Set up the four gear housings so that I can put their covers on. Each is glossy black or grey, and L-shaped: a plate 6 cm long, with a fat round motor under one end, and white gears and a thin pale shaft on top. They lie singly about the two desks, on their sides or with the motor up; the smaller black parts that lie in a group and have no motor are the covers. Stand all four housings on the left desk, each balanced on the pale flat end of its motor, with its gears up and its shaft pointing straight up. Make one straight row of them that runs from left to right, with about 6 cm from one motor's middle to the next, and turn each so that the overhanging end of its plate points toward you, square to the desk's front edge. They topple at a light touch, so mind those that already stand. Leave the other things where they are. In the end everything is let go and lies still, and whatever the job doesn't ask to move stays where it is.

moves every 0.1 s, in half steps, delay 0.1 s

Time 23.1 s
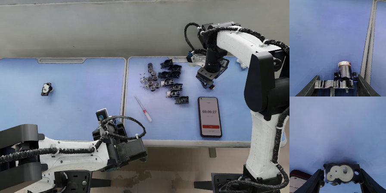C566 R558677345513598486570501571060 L457675303474559577595500532061

R500500500500500500491 L502498502502500500491
R500500500500500500491 L502496502502500500491
R500500500500500500491 L502496502
hold
hold
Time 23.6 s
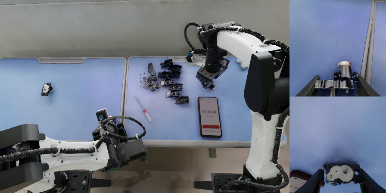C566 R558677345513598486570501571060 L457674303474558577595500532061

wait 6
R500488500 L502488500
R500478500 L502480500
R498440500504504502490 L490448493492496502490
R498404498510508505490 L477418487484492503490
R475354511535520514490 L463390486467482488490
R453310523559532521490 L447386481449474475490
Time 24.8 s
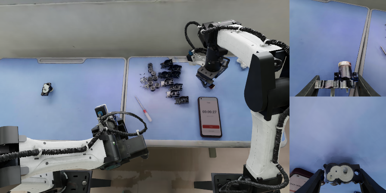C566 R557673345512599487573500568060 L459662305474561575593496535061

R399316520577538528490 L420416502444472461490
R351356516584540533490 L405448517443476453490
R310418495576536534490 L385490522441478451490
R300450493572536536490 L393504524443484445490
R316454498574542536490 L404506525445486439490
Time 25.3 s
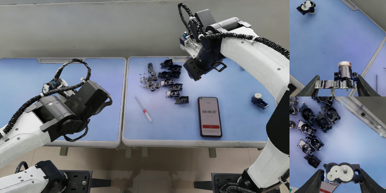C566 R532653340498597524585489552060 L433648314475584547571483568061

R327438504580546536490 L414502525450486433490
R331424507584548537490 L424498530452486429490
R331418505586548539490 L428500530452482427490
R336422501584548539490 L432494530454478425490
R342438497580550536490 L432486528456474423490
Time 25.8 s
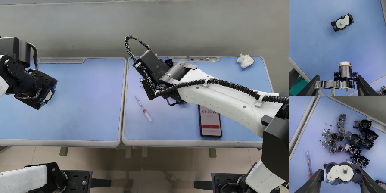C566 R500653332492584554593486534060 L406647322494598518544486589061

R344454497576548532490 L430484536460470424490
R338446497578546534490 L430484542464466426490
R342434499578542538490 L435514554476468435490
R348432496574538542490 L443540561485468443490
R380456497564534540490 L480562541487474449490
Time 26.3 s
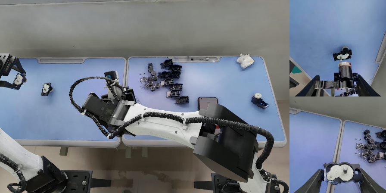C566 R468656326496559581598488513060 L378648336523597502516495599061

R410482499556530535490 L507572526488478455490
R452502501543522526490 L532566508492484464490
R474510505531516520490 L536556508498488472490
R486498503523512517490 L534548506501490478490
R488496501519508515490 L532550508501492480490
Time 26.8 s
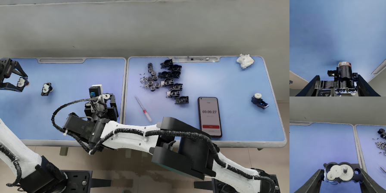C566 R454665325500542591600496502060 L373662339535594497508500600061

R492498500517508511490 L530546508501492480490
R496504498516506507490 L530542508501492480490
R498504496516506505490 L532538506499492480490
R498500496514506505490 L532536504499492480490
R496492496514506505490 L532530502499492480490
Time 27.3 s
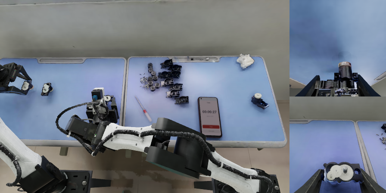C566 R454670326500540592600499501060 L374667338536593497508501600061

R498490496514504503490 L534526502499492478490
R498490494512504503490 L534520502499492480490
R498488494512504501490 L532516504499492480490
R498490494510504499490 L532514502499492480490
R498490494510504499490 L532514504499492480490
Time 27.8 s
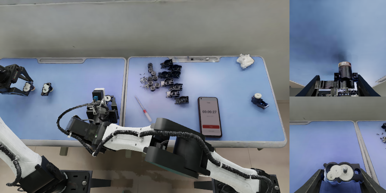C566 R454671326500539592600501500060 L374669338536593496508501600061

R498488494510504499490 L532514504499492480490
R496490494508502500490 L530512502499492482490
R494490494506502500490 L524506503501494486490
R494490496 L516498505503496490490
R494490498 L508496504502498494490
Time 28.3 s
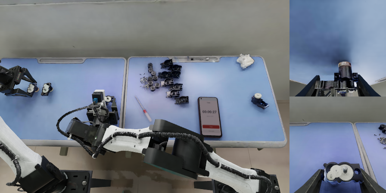C566 R454671325502535594600499498060 L377671338543590497504501600061

R494490500 L504498502
R496490502
R498490502
R498492502
R500494502
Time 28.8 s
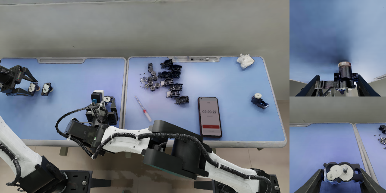C566 R453670325502535594600500498060 L378671339545589498504500600061

R500494502
hold
hold
R502498500500500500533 L500498498500500502532
R502498500500500500533 L500498498500500502532
